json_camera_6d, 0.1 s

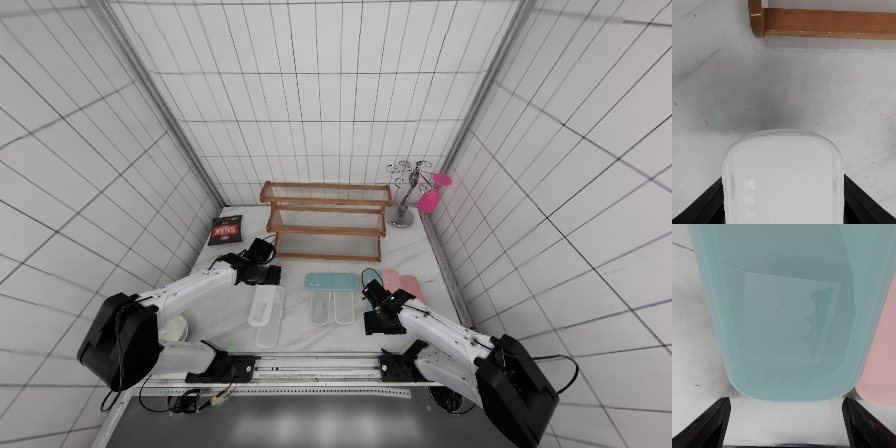R 161 369 697, 0 65 76, 100 -2 2, 83. L -262 208 765, 1 36 93, 100 2 -2, 73. Camera 791, 0 -65 -76
{"right": {"position": [0.161, 0.369, 0.697], "rotation": [-0.029, -0.758, 0.652, 1.000, -0.023, 0.018], "gripper": 0.083}, "left": {"position": [-0.262, 0.208, 0.765], "rotation": [0.022, -0.931, 0.365, 1.000, 0.017, -0.017], "gripper": 0.073}}

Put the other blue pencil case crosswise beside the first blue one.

{"right": {"position": [0.158, 0.361, 0.707], "rotation": [-0.038, -0.761, 0.647, 0.999, -0.029, 0.025], "gripper": 0.082}, "left": {"position": [-0.262, 0.208, 0.765], "rotation": [0.022, -0.931, 0.364, 1.000, 0.016, -0.019], "gripper": 0.032}}
